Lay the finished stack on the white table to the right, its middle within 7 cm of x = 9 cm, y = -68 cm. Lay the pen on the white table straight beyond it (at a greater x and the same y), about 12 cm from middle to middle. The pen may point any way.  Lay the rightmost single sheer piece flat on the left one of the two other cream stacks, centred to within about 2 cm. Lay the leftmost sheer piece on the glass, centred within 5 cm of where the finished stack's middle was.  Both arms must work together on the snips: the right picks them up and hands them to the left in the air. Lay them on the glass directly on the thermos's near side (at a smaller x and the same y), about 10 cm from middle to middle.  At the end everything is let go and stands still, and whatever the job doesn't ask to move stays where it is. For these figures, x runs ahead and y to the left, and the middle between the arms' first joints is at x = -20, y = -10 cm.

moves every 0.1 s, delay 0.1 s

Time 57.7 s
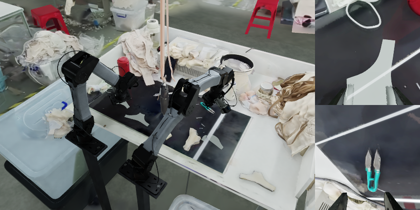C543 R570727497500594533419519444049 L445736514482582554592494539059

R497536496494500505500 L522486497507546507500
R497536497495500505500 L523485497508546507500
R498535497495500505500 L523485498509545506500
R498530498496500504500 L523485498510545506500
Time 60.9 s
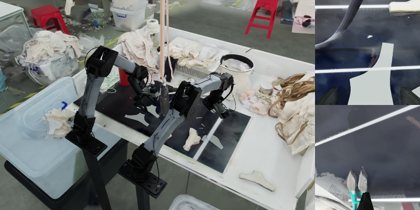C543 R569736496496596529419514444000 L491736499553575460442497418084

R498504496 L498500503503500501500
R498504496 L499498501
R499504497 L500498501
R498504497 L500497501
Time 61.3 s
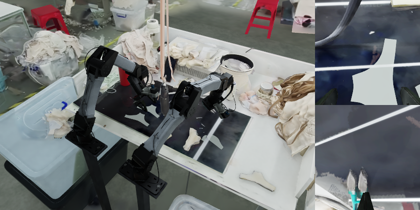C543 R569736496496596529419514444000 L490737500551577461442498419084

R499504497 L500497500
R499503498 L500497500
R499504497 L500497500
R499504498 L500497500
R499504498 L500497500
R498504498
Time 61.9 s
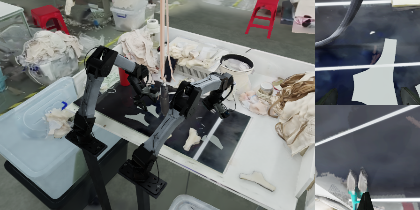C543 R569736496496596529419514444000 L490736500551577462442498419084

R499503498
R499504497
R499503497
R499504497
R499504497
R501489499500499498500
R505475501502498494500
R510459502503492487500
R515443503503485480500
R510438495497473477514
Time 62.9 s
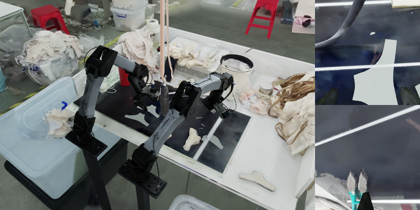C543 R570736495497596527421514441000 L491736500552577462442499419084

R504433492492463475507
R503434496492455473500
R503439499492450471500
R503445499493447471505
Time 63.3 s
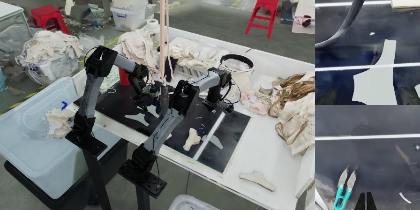C543 R569732489504599511447511416005 L490736500552576462442499419084

R502452495493446472505
R502458497497445473507
R500462498499444475505
R499463502504443475506
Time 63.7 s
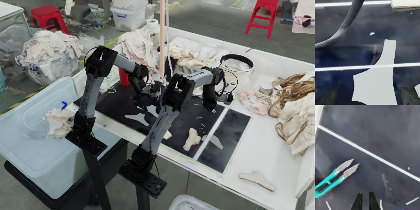C543 R568729485521597508498509400012 L490736500552576462442499419084

R499463506507442475500
R500462509511442475505
R500461513514441476500
R502461515516441477506
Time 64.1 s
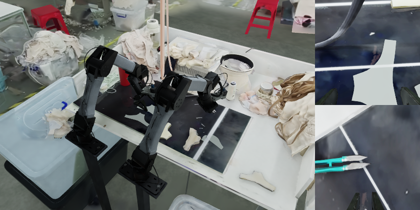C543 R568730485533590528551507415018 L490736500552576462442499419084

R502461519518440478505
R501455527521439477507
R501448532524438477505
R500447534526437477508
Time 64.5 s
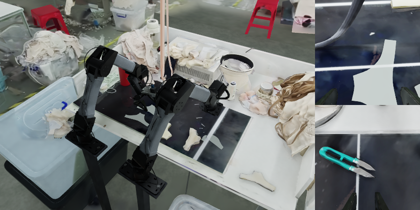C543 R571729486526580554588503453026 L490736500552576462442499419084

R499451536527437478506
R500457537528440480508
R499461536528442483506
R497470532525452489508
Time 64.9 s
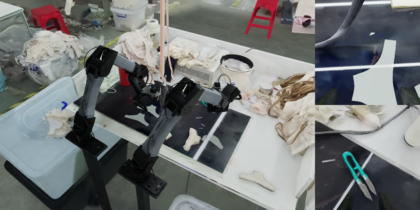C543 R573727493498568573600498506036 L490736500552576462442499419084

R496477528523461494505
R495481520518473497500
R498483516516482498500
R501474512515489497500
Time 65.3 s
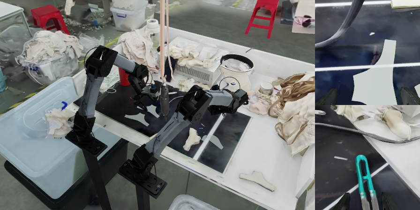C543 R571734497469562572592502539042 L490736500552576462442499419084

R504467512514493496500
R505462511514496496500
R506462510513497496500
R505465509512497497500
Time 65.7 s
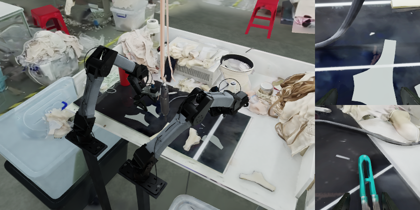C543 R571735498465560572590501543042 L490736500552576462442499419084

R505465509511497497500
R505469507510498497500
R502477505507499498500
R500484502504499499500
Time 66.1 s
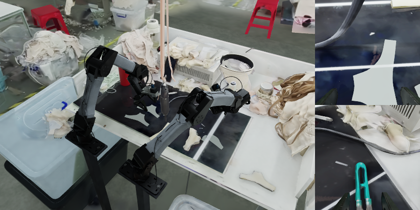C543 R572730499465555575589496545042 L490736500552576462442499419084

R500486502503500499500
R501488501
R502489501
R501493500
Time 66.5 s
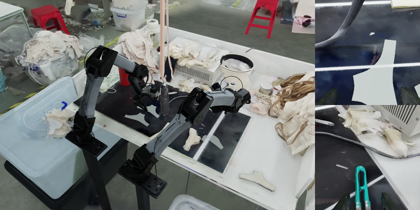C543 R572728500464553577589494545042 L490736500552576462442499419084

hold
R500503499
R499504499
R499504499
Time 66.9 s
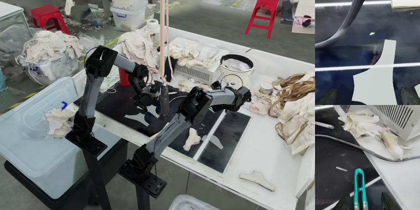C543 R572726500465553577589493545042 L490736500552576462442499419084

R499503499
R500502499
hold
hold
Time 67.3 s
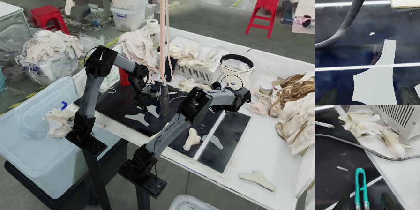C543 R572726500465553577589494545042 L490736500552576462442499419084

hold
R501513498498500501500
R501525497497500503500
R500531496496500504500
R498538496495500505500
R497539497495500506500
R496538497495500505500
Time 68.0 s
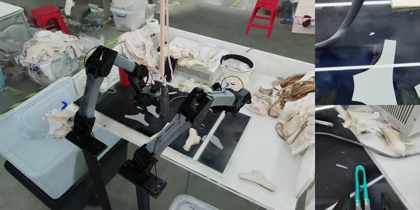C543 R572729499464553577589496545042 L490736500552576462442499419084

R497532497496500504500
R497529498496500504500
R496529497496500504500
R496529497496500504500
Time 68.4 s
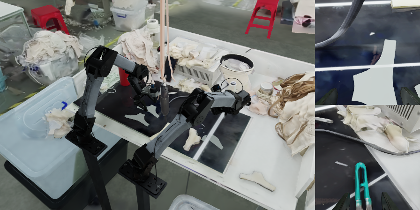C543 R572731499464553576589497545042 L490736500552576462442499419084

R496529497496500504495
R496529497496500505495
R496529497496500505492
R497524497497500504492
R499512499498500502492
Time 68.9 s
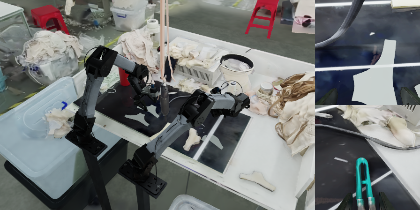C543 R571736499462554575589500545034 L490736500552576462442499419084

R500505500498500500492
R500505500498500500492
R500505500499500499492
R500504500499500499492
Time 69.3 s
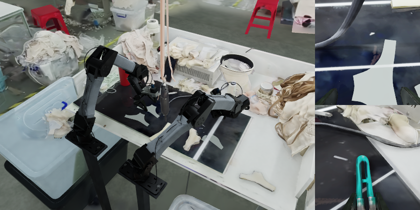C543 R571737499462553575589501545025 L490736500552576462442499419084

R499505499498500500495
R499505499498500500495
R500504499499500500506
R500504500
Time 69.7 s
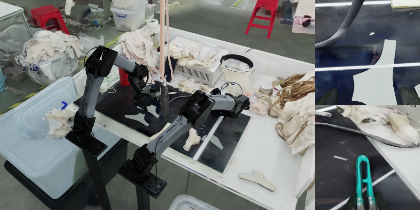C543 R571737499462553575589501545025 L490736500552576462442499419084

R500504499
R500504499
R500504499
R500503500
R499503499
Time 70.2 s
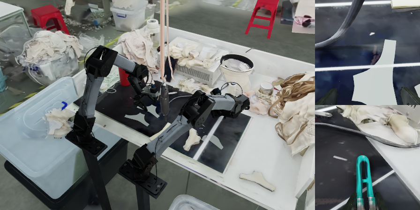C543 R571737499462553576589501545025 L490736500552576462442499419084

R500503499
R499503499
R499503499
R499503499
R499503499
R499503499
R501488499501500498500 L502487503504501498500
R502473500503500495500 L504474505508502495500
R500460497504500494500 L506457507513505491500
R497446492506501493500 L505447506517507488500
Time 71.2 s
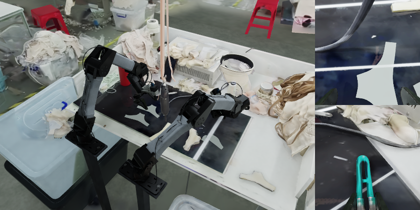C543 R571737498462553575589501545025 L491731501554576465442504419084

R489440479509501492500 L495445490513512491495
R482435468513502492500 L484445474508515495495
R473430456516503492500 L477449460503518499492
R466427451519503491500 L476450455502519499492
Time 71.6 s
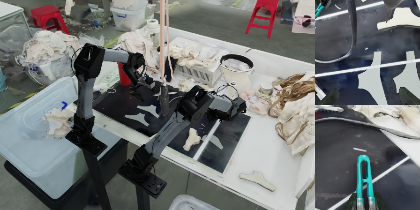C543 R564735488465557575591501542025 L487713495554576465434512426078

R459430449520502491500 L479458454500518500492
R454435449521500492500 L482464455499516500492
R451441450521499492500 L488477466499512500492
R450445451522499491500 L493486475500509500492
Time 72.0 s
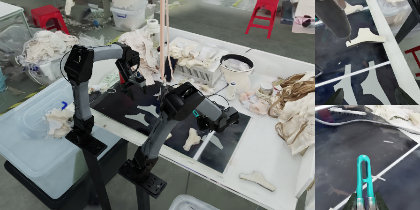C543 R549727467472554580593496535025 L477700477544576452423505437066

R449448454523498488500 L498495487500506500492
R449451457524497485500 L499500493500504501492
R442454464524496489500 L500502497500503501493
R438456470524496493500 L500502498
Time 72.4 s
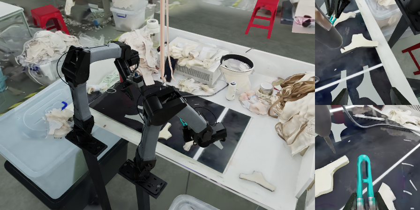C543 R530722448475547584594493532025 L476697473542575450420506440055

R432458487521496507500 L500502498
R431460500518497518500 L500502498
R439465517516493516500 L500502499
R446471528515488512500 L500502500
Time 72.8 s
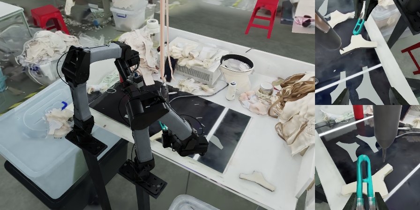C543 R505717441463536585593508537025 L476697472542575449419505442053

R459473532515488508500 L500502501
R465474530512490511500 L500502501
R472473525511491511500 L500502501
R475473521510490511500 L501502501
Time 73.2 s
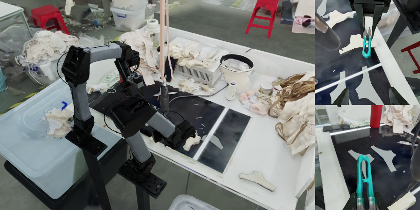C543 R493717451452530583586498550025 L476697472541576449419505442053

R480474515511491508500
R482475510511491506500
R484478503508492507500
R487479499507492506500
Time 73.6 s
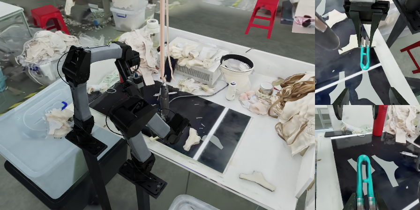C543 R490715457449525582584496554025 L476697472540576449418505442053

R489479498508493504500
R490477499509493502500
R490477499510493501500
R490477499510493501500
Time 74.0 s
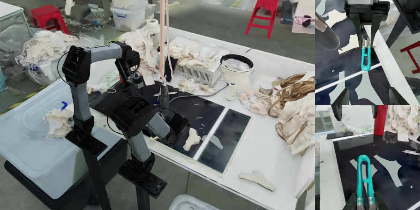C543 R490716457448524582584500554025 L476697472540576449418505442053

R492478499509494501500
R493483499507495501500
R495489499505496501500
R497494500503498500500
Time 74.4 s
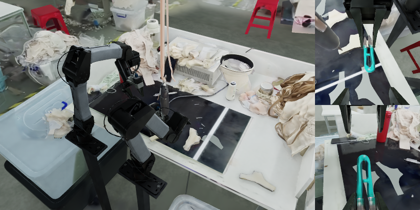C543 R488711457444519581582497557025 L476697472540576449418505442053

R499497500
hold
hold
hold
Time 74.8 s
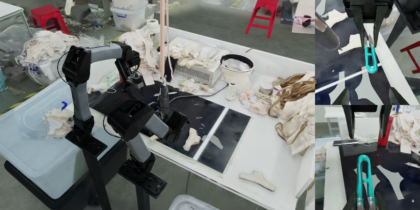C543 R487710457443517580581495559025 L476697472540576449418505442053

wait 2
L500504492500494498500
L500508483501489497500
L500513476498490500500
L503513476496494501500
L506516483495496501500
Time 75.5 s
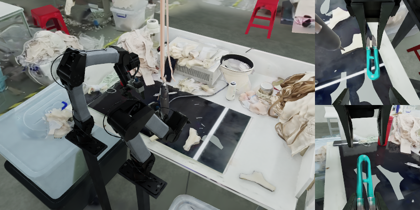C543 R487710457443517580581495559025 L478701470546577455422511439053

L503516485495497502500
L501512487496498501500
L500509489496499501500
L497506491496499501500
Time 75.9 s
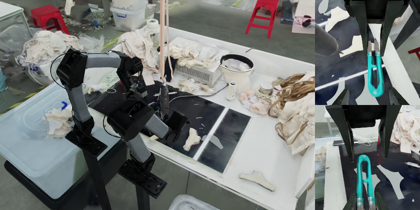C543 R487710457443517580581495558025 L481705467546577455423510438053

L496504492496499501500
L496504493497499501495
L496504493497499501495
L496504493497499501492
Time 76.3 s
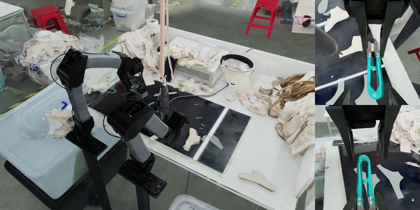C543 R487710457443517580581495558025 L481705467546577455423510437049

L496504493497499501492
L497501495498499500492
L499499497499500499492
L500498498499500499492
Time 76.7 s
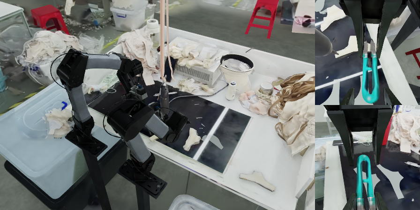C543 R487710457443517580581495558025 L480707465545576454423507437038

L500498499500500499492
L499498499500500499492
L499499500500500499492
L500499500500500500492
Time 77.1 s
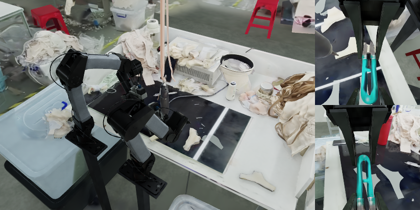C543 R487710457443517580581495558025 L480707465546575453423508437026

L500500501500500500492
L500501501500500500492
L499500501500500500492
L499500500500500500493
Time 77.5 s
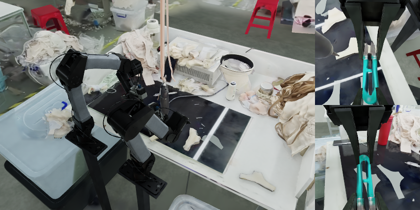C543 R487710457443517580581496558025 L480706465546575453423508437017

L499501501500500500495
L500501500500500500495
L500500500500500500506
hold
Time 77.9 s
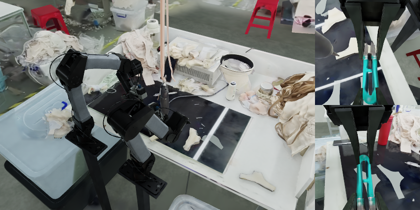C543 R487710457443517580581496558025 L480706465546575453423508437017

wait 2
R501499501500500500521
R501499501500500500521
R501499501500500500511
hold
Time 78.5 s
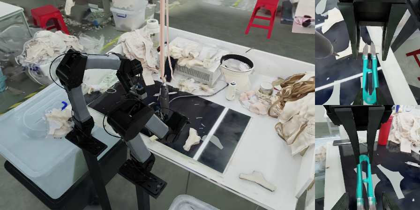C543 R487710457443517580581496558044 L480706465546575453423508437017

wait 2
R504495500503499497500 L497488509503501497500
R508491500506499494500 L494475518505502494500
R510490499509499492500 L486468523500494495500
R509490498508499493500 L481464525496487495500
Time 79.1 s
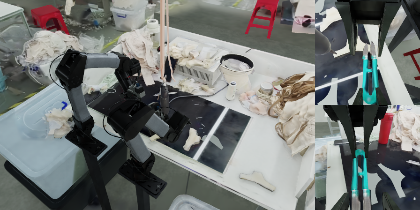C543 R488710457443518580581496559044 L477704466546575452424506436017

R507492497508498493500 L471477535492472494500
R508491498510498491500 L467486548493461491500
R510493497510498491500 L462500550491452491500
R510495495508498493500 L460510546487448492500
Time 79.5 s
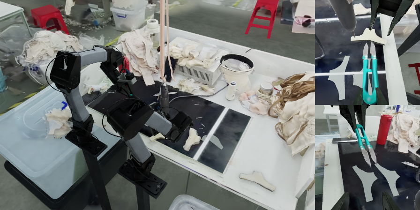C543 R490709455443519580581492559044 L466698480564569467450506414017

R509496494505500496500 L460518542485446492500
R508496493503501497500 L459522541485445492500
R503498489494505507500 L460525540487445492500
R500502487487508513500 L460527541488446491500
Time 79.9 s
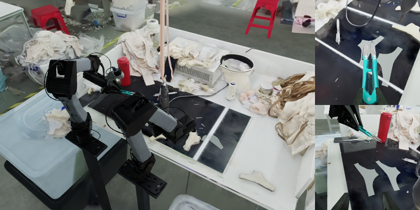C543 R491709452443520580581497558044 L452706497579561509506506400017

R500504493487511508500 L462529538489448491500
R500506498488513503500 L461534536489449492500
R502509504486519501500 L461536534490450493500
R504514508483525503500 L460537535492450494500
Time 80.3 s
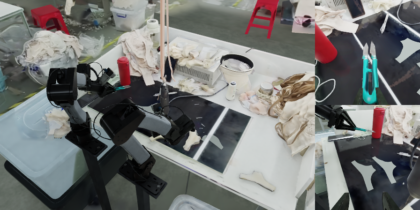C543 R492708451453526584587496550044 L441713512570552549554507416017

R504510514485531504500 L463534535495454494500
R507508518488535504500 L466533533497458495500
R508507520489538506500 L476532527496468497500
R511510521489540507500 L483533523494477498500
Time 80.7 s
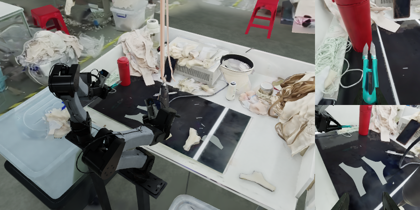C543 R488705457473532591594488532044 L432720524548544576582507444017

R513512521491542508500 L489536512490485500500
R517510522494544506500 L493536504488491501500
R518509525496547507500 L495525503491494501500
R518506528499550508500 L496517505494496501500
